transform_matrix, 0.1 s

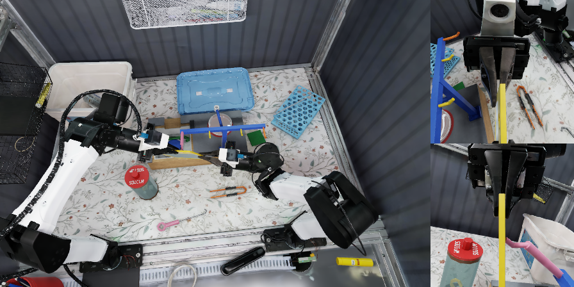R 227 -27 244, 18 97 16, 93 -22 30, 5. L 229 48 293, -14 -89 -44, -94 26 -23, 5. Camera -91 -49 923, 46 -3 -89, -10 -99 -2
right matrix: -0.331 0.926 0.180 0.227 -0.090 -0.220 0.971 -0.027 0.939 0.305 0.156 0.244; gripper: 0.005
left matrix: -0.321 -0.937 -0.137 0.229 -0.383 0.261 -0.886 0.048 0.866 -0.232 -0.443 0.293; gripper: 0.005

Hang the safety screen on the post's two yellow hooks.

right matrix: -0.313 0.925 0.213 0.234 -0.072 -0.247 0.966 -0.028 0.947 0.287 0.144 0.240; gripper: 0.030
left matrix: -0.319 -0.938 -0.137 0.229 -0.384 0.260 -0.886 0.048 0.866 -0.231 -0.443 0.292; gripper: 0.000
